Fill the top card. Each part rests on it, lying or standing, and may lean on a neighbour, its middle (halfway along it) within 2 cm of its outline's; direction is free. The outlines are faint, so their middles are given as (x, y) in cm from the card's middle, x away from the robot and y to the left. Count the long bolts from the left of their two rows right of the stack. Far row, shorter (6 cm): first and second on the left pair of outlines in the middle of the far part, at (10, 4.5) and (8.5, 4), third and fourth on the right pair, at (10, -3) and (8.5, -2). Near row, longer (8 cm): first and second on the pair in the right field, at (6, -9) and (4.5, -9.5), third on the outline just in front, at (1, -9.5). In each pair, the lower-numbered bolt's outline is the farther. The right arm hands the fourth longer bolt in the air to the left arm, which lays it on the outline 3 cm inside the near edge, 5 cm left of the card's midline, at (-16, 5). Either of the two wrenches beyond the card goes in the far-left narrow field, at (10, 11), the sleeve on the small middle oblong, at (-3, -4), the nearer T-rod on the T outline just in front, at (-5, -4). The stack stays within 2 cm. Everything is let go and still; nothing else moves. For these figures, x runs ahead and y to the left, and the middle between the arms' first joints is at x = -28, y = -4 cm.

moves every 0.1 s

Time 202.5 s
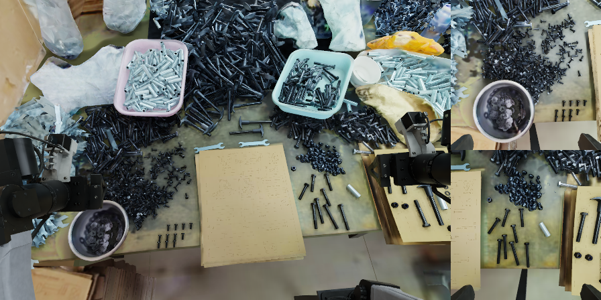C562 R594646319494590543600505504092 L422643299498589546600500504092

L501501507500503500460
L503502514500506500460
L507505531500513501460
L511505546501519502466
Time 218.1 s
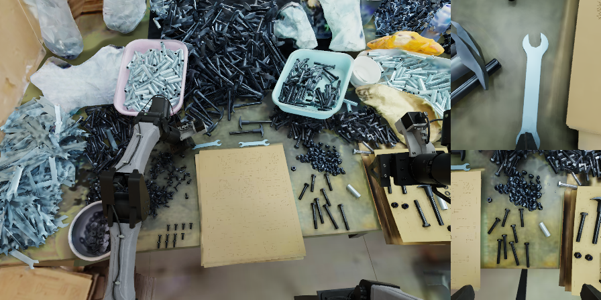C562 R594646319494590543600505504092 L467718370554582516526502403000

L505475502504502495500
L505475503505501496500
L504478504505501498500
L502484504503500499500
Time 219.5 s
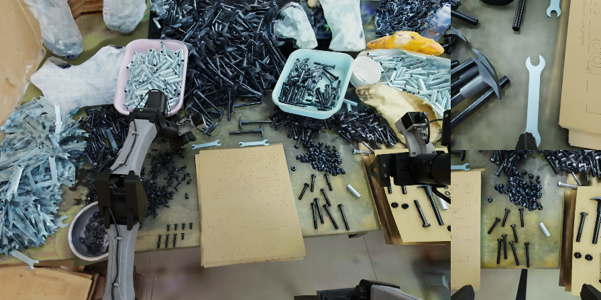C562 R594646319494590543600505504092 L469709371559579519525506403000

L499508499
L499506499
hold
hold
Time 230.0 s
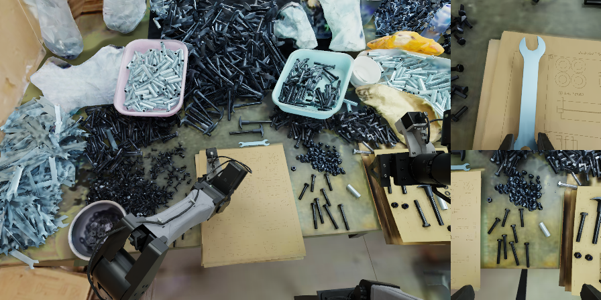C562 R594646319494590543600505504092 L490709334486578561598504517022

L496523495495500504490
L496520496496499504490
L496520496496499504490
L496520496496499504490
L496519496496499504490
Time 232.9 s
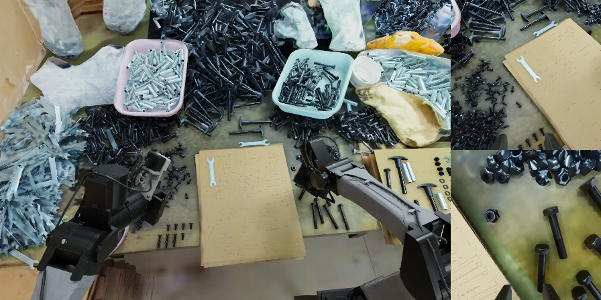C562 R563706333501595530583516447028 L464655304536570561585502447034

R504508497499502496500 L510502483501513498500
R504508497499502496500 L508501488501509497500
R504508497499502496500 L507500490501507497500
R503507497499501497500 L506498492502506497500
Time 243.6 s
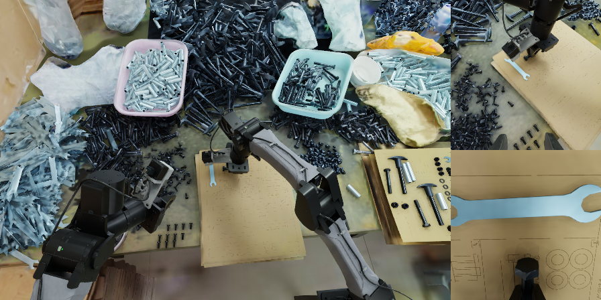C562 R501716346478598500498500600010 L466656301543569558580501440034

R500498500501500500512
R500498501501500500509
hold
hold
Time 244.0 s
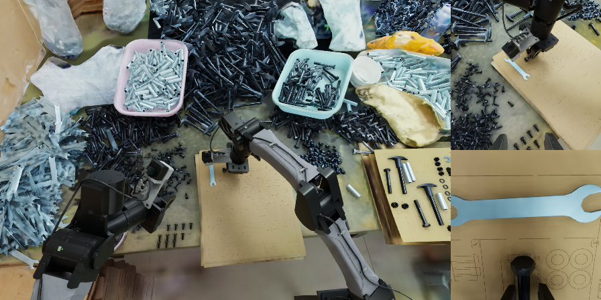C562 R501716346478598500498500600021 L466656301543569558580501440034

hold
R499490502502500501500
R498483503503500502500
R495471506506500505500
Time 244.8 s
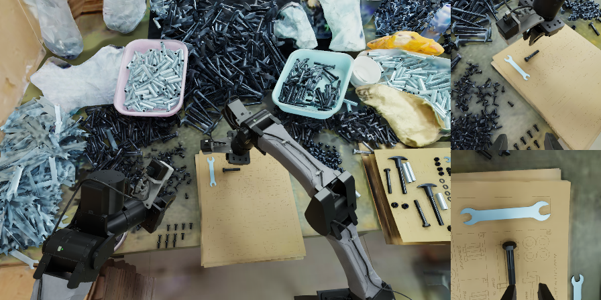C562 R499696350468594514503487599021 L466656301543569558580501440034

R546461539507544513500
R576479539500561514500
R591488541498572515500
R600500526496578517500
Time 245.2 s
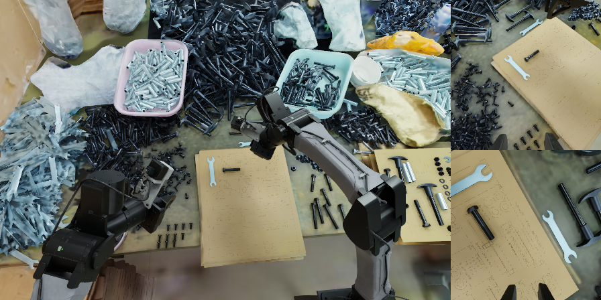C562 R524688356472591530555490583021 L466656301543569558580501440034

R600505515496580518500
R594514500497577518500
R589518493498575517500
R575527486497566513500
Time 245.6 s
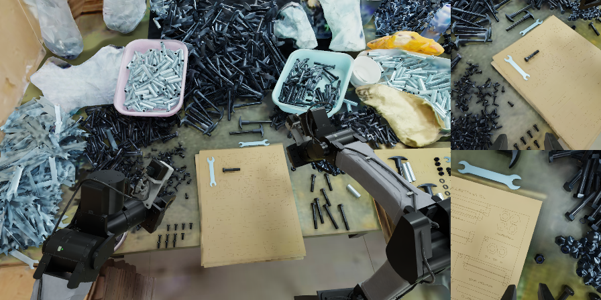C562 R554693350487592538597504525021 L466656301543569558580501440034

R565533483496558510500
R547536486495544506500
R536537488494533503500
R522529497496522501500
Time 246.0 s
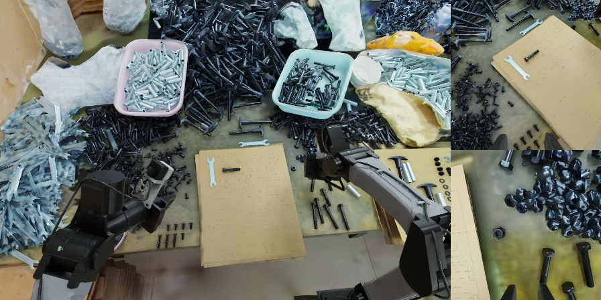C562 R568703341497594533598509484021 L466656301543569558580501440034

R514523502498514499500
R510518506499510499500
R509519505498507498500
R509519503497506498500
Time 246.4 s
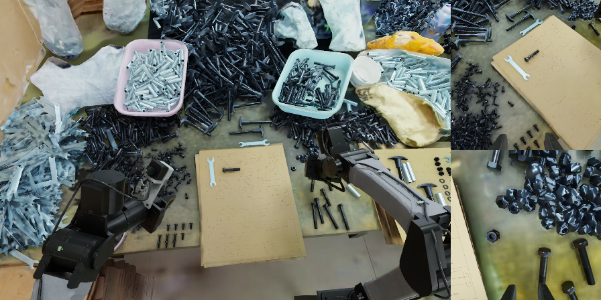C562 R569703342498594533597510479021 L466656301543569558580501440034

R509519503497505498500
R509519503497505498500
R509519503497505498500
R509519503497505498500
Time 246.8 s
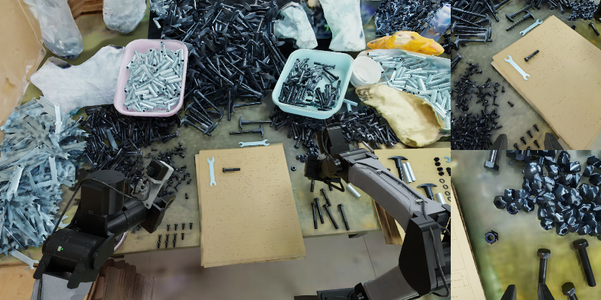C562 R570705342498595532597509477021 L466656301543569558580501440034

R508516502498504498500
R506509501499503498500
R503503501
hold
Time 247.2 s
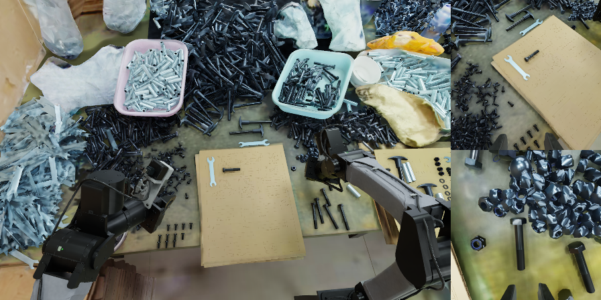C562 R571708342501595531596507474021 L466656301543569558580501440034

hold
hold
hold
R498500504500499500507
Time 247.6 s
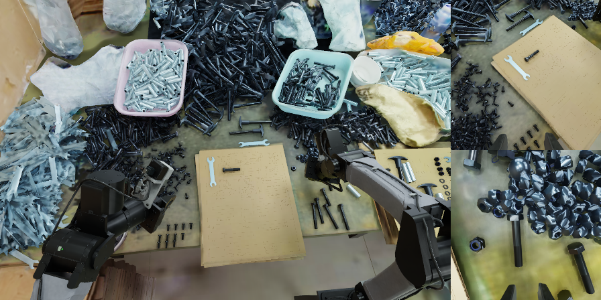C562 R572708342501595531596507474022 L466656301543569558580501440034

R497499508499498500507
R495498515499497500505
R492493522500496500500
R492491522501495500500
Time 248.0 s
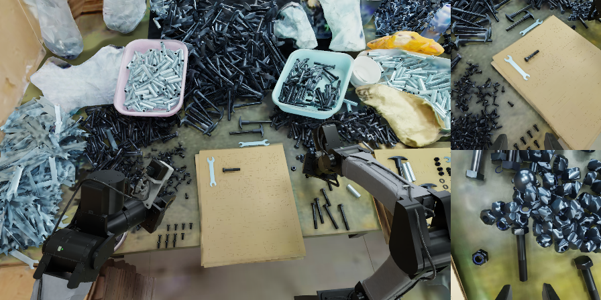C562 R571709347502595531596507474028 L466656301543569558580501440034

R493492517499495500500
R494495509498495499500
R495496505497495499500
R496496500498495500500
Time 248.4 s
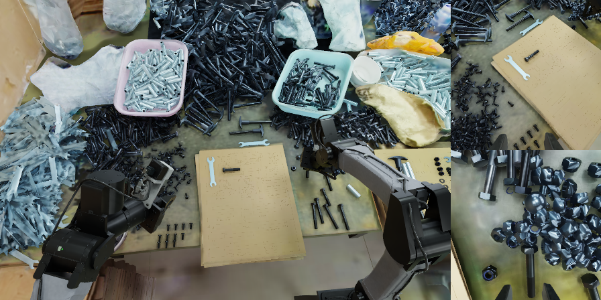C562 R570709351501595532597507475028 L466656301543569558580501440034

R497495499498495500500
R497495498498496500500
R497495498498496500500
R497495498498496500500
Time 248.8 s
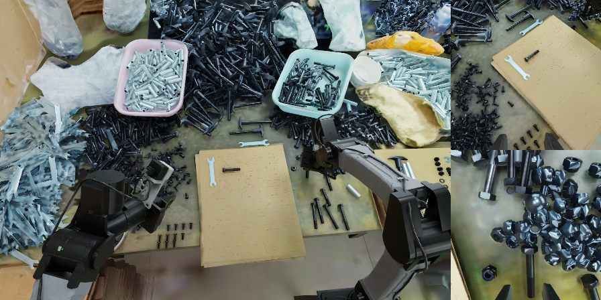C562 R570709351501595531597506476028 L466656301543569558580501440034

R497495498498496500500
R497496499498497500500
R497497499
R497499498
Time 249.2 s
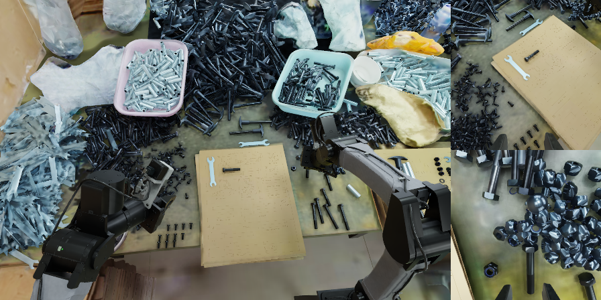C562 R569707352501595531597506478028 L466656301543569558580501440034

R497501498
R498502498
R498501500
hold
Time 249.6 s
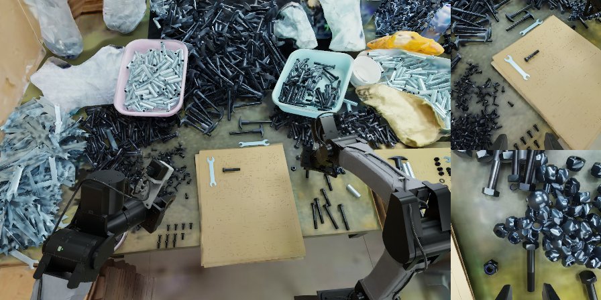C562 R569708351501596529597506478028 L466656301543569558580501440034

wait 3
R500505500500500500500
R500511498498500500500
R500520496495499499500
R500528494493499498500
R501528493493499498500
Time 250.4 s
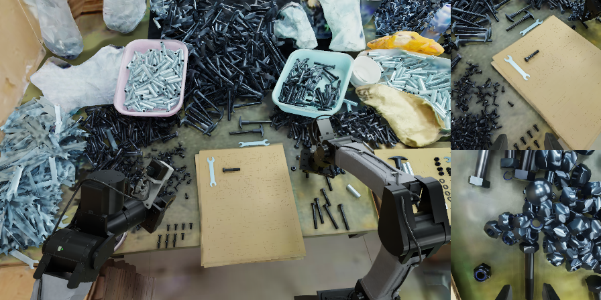C562 R569714349502597523598503478028 L466656301543569558580501440034

R501525494494500498500
R501516496496500499500
R501511497
R500505499
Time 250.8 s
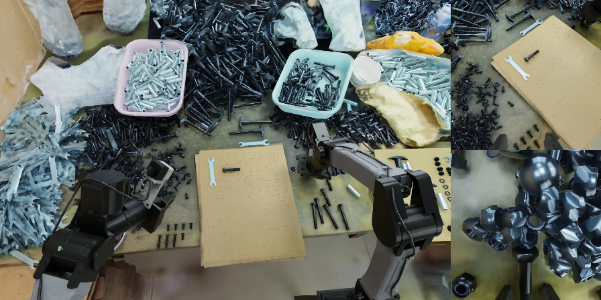C562 R570720348503598518598501478028 L466656301543569558580501440034

R500502500
R500502500
R500502500
R500502500
R500502500
R500502500
R500502500
R500502500
R500502500
R500502498
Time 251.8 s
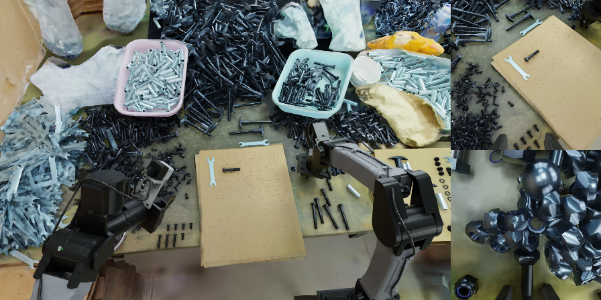C562 R569720349503598519598501478028 L466656301543569558580501440034

R501503497
R501503497
R501502497
R501502497
R501502497499500500472
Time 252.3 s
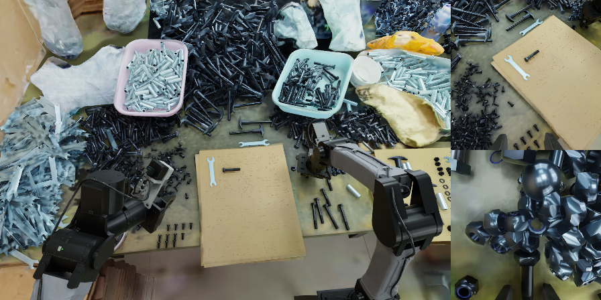C562 R570720349503598519598501478019 L466656301543569558580501440034

R501502497499500500472
R500502496499500500490
R500502496499499499491
R501502496499500499491
R501502496498500500491
R501502496
R501502496
R500493499501500500491
R499485501504500501491
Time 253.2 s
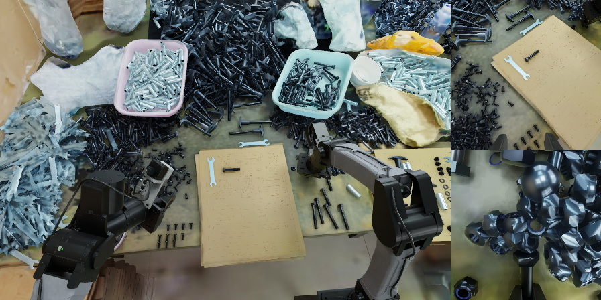C562 R570720349503598520598501478010 L466656301543569558580501440034

R498470505507500502491
R498456509511500503491
R491444515514495503491
R485435518516490503491
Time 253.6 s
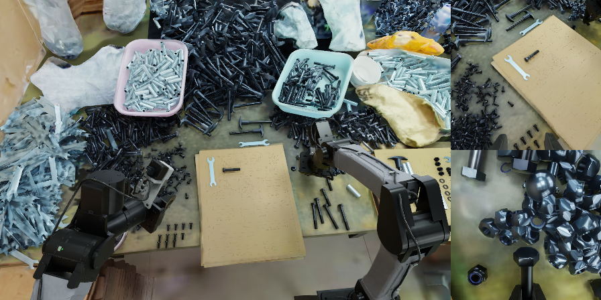C562 R569714349501597525598504480010 L466656301543569558580501440034

R466440518513475501491
R447445519510462499491
R426454518508446497491
R415466513505436495491
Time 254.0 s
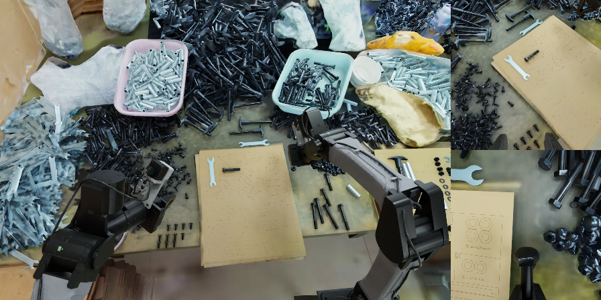C562 R553701354491594532598503518010 L466656301543569558580501440034

R411483500502429493491
R410492489501426492491
R415493480502427493491
R419491477503429495491
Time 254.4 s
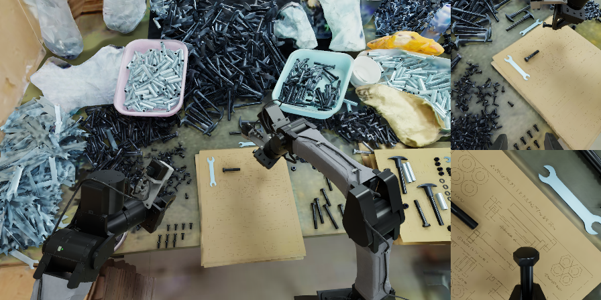C562 R524703351480596520562497579010 L466656301543569558580501440034

R432497474502437497491
R442504473500444498491
R460512475498456498491
R471515479497466498491
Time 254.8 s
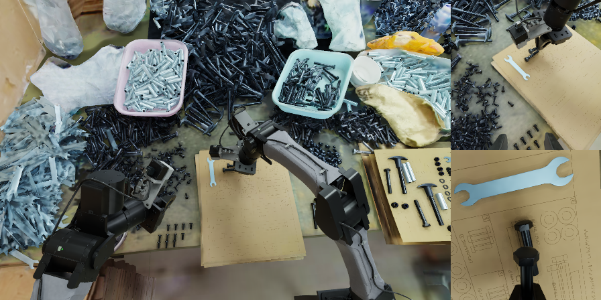C562 R506709344476597506512497599010 L466656301543569558580501440034

R484514485496479499491
R490510492497487499491
R494504496497493500491
R494501498498496501491
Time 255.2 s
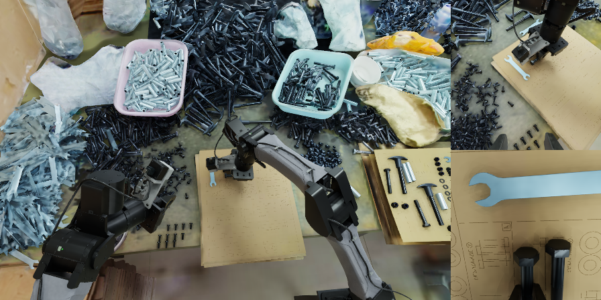C562 R505716340480598499499501600010 L466656301543569558580501440034

R493496498499497502491
R493496499
R494496499
R494496499
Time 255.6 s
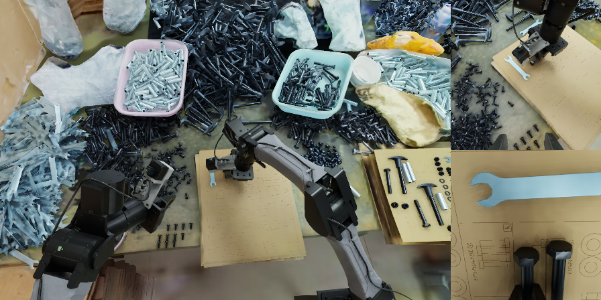C562 R505716340480598499498501600010 L466656301543569558580501440034

R493496498
R494496499
R494496499
R494496499
R495496499
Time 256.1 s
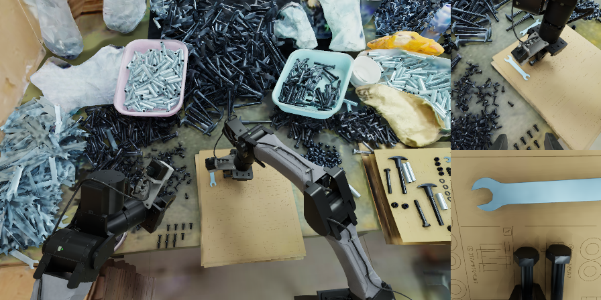C562 R504716340478598498498502600010 L466656301543569558580501440034

R497496499
R498496499
R499496499
R500497500
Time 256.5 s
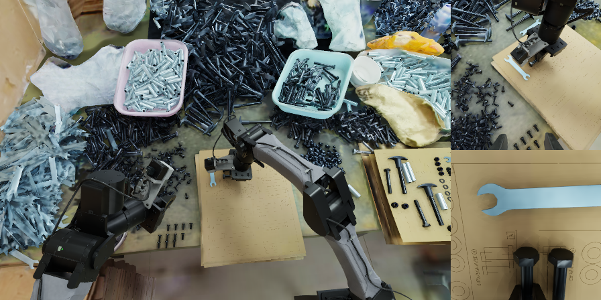C562 R503716340478598497497502600010 L466656301543569558580501440034

R500497501
R500497501
R500497501
R500498501
R500498501
R500498501
R500498501
R500498501
R500498501
R500498501
R500498501500501500514
R500498501500501500511
R500498501500501500509
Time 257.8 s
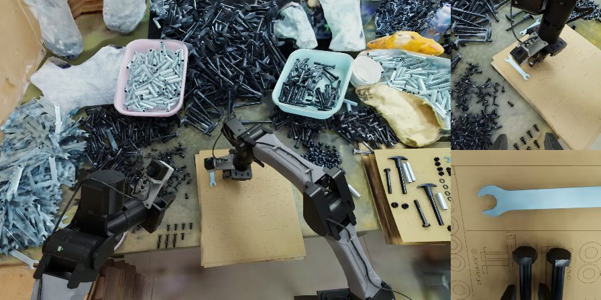C562 R503715340478597497497502600021 L466656301543569558580501440034

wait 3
R500493501501500501500
R499485502503500502500
R496473506506500505500
R492461510509500507500
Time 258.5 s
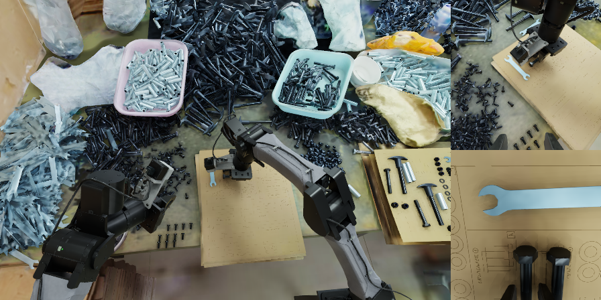C562 R503714340478597498497502600021 L466656301543569558580501440034

R494442518514504511500
R497428526518507515500
R518428534518517515500
R539439538516525514500
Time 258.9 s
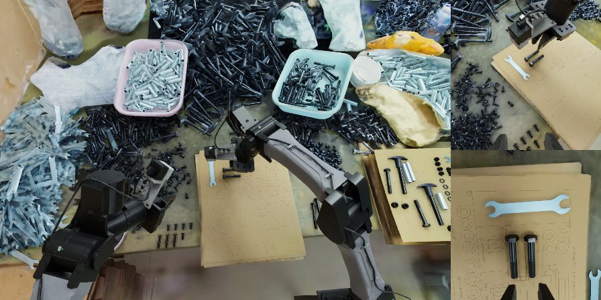C562 R504696344468594511503490599021 L466656301543569558580501440034

R570458540512537512500
R588471539510544511500
R598481527508549510500
R599484518509551511500
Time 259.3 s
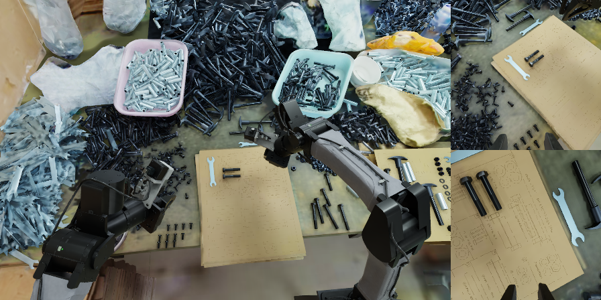C562 R533690348470592526544489589021 L466656301543569558580501440034

R597492504508551510500
R594500495508551510500
R584509487506547508500
R575515482505544507500
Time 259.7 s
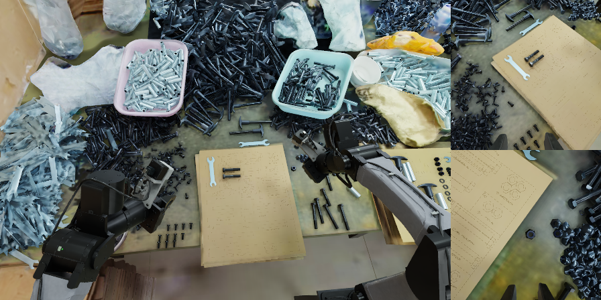C562 R563694340480591536581495558021 L466656301543569558580501440034

R561520481503537504500
R550525480500532502500
R536525486499524500500
R527525491498518499500
